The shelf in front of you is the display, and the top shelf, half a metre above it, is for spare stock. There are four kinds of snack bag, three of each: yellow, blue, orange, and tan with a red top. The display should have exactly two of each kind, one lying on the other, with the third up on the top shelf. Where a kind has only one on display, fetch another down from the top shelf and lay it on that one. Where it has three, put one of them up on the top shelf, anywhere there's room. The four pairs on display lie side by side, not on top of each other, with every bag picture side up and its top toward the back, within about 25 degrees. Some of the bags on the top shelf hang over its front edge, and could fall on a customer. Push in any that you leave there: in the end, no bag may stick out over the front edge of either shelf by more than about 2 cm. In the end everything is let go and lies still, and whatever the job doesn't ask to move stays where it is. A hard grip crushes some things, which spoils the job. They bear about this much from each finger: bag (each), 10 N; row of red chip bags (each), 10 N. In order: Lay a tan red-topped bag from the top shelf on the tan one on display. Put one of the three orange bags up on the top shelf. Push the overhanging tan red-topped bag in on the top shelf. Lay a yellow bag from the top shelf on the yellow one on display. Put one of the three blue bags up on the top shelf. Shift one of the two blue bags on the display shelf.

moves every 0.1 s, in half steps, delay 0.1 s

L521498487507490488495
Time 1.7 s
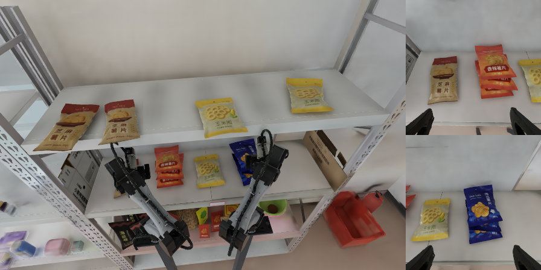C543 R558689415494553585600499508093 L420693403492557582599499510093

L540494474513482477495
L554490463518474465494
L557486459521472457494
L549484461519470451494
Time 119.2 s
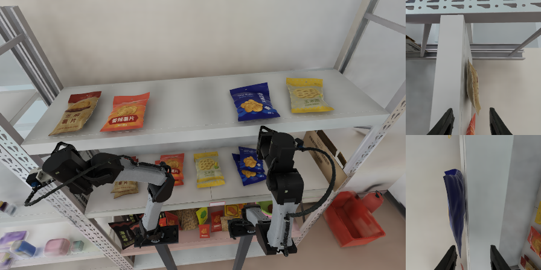C543 R552634395499516599500599484041 L381626374436504577497400502045

R525564490500512504495
R524568496500512504495
R524572496500514504494
R522568505500514504494
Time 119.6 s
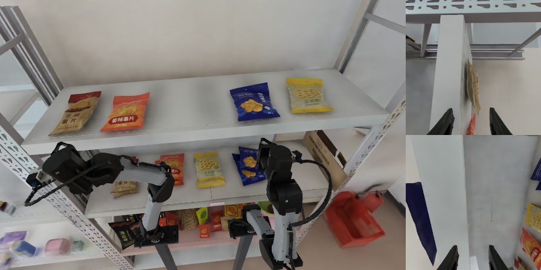C543 R554647394502519598499598481036 L381626374436504577497400502045

R521564515502514504494
R518568525500514504500
R515542517502510502500
R515536521504512502500
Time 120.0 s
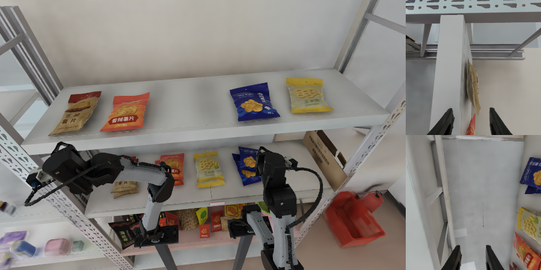C543 R556661397506523597498597477030 L381626374436504577497400502045

R512538529506512502500
R511560541502512504500
R512544531502510504500
R510536533504510504500
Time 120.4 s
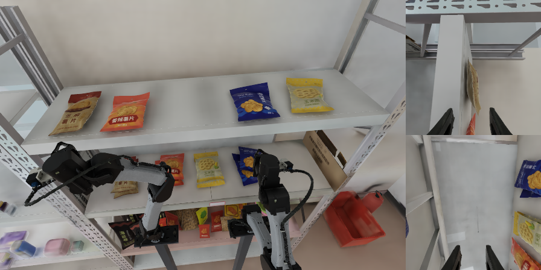C543 R556671403509525596497597475030 L381626374436504577497400502045

R510536535506512504500
R513554543504516502500
R512540533504514502500
R510536535504514502500
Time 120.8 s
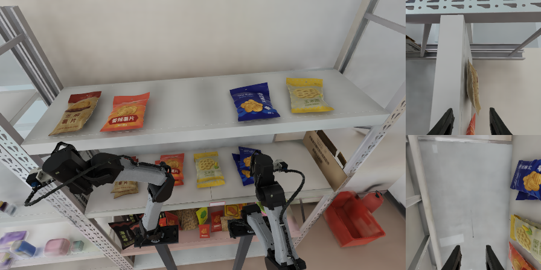C543 R556681410511527596497596473030 L381626374436504577497400502045

R512536537506516504500
R509554545504516504500
R508542533504512504500
R506536532506512502500
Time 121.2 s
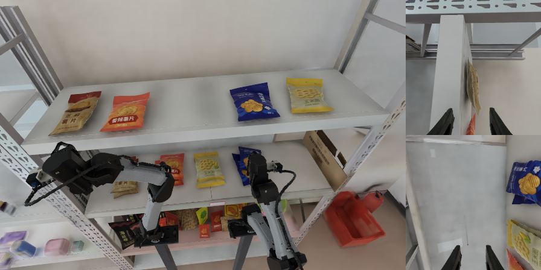C543 R556691417515529595496596471030 L381626374436504577497400502045

R504538536506512502500
R503556544504514502500
R504546536502512502500
R504544536502512502500
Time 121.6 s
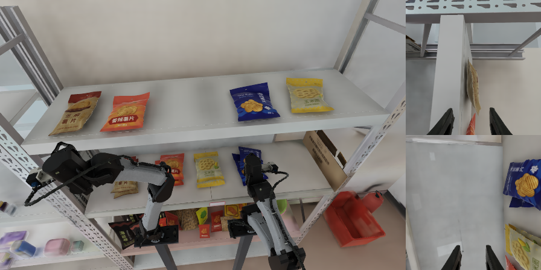C543 R555700423518529594495596471030 L381626374436504577497400502045

R502546538504512502500
R501562542502514502500
R502550532500512502500
R502546530502512502500
